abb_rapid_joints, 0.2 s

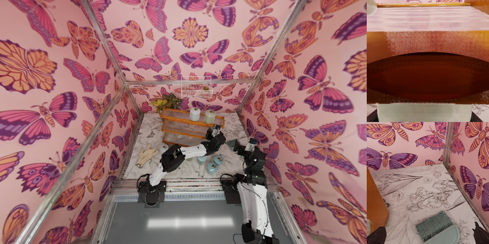R joints -14 16 25 -24 -1 0, 225 -354 226, 94 -20 -26, -21 -98 0, 94. L joints -66 125 95 10 -50 -12, 356 -175 207, 95 -23 -22, -25 -97 -5, 75. Camera -114 70 893, 63 0 -77, -1 -100 -1
T_ROB_R: MoveAbsJ [-13.8,15.6,24.7,-24.1,-1.4,-0.3], vmax, fine, tool0;
T_ROB_R: g_MoveTo 94.4;
T_ROB_L: MoveAbsJ [-66.1,124.7,95.0,10.0,-50.4,-12.5], vmax, fine, tool0;
T_ROB_L: g_MoveTo 75.1;

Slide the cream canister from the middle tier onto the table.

T_ROB_L: MoveAbsJ [-66.7,122.1,96.4,8.1,-51.1,-12.0], vmax, fine, tool0;
T_ROB_L: g_MoveTo 58.5;
